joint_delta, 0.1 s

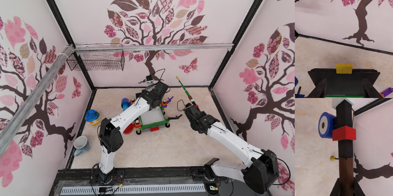R joints 29 70 53 -47 49 -10, 287 -294 196, 61 -54 -58, 14 -66 74, 20. L joints -44 114 113 -45 -47 -38, 446 41 282, 85 19 -48, 23 -97 1, 56. Camera -125 60 888, 64 -1 -77, -3 -100 -1

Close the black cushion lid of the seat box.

R500500500500500500480 L523521493531524521501
